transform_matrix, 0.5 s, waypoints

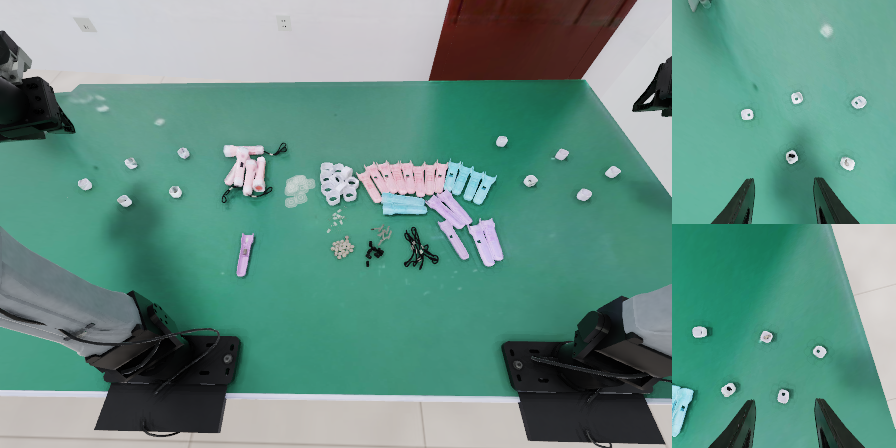R 379 -480 187, 46 -11 -88, -25 -97 -1, 43. L 323 528 189, 44 19 -88, 35 -94 -2, 43. Camera -68 43 522, 53 3 -85, 2 -100 -2
right matrix: 0.852 -0.248 0.462 0.379 -0.222 -0.969 -0.109 -0.480 0.475 -0.010 -0.880 0.187; gripper: 0.043
left matrix: 0.826 0.347 0.445 0.323 0.293 -0.938 0.187 0.528 0.482 -0.024 -0.876 0.189; gripper: 0.043

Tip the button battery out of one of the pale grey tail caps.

right matrix: 0.836 -0.296 0.462 0.391 -0.259 -0.955 -0.143 -0.499 0.484 0.000 -0.875 0.179
left matrix: 0.801 0.404 0.443 0.328 0.349 -0.915 0.203 0.545 0.487 -0.008 -0.873 0.177
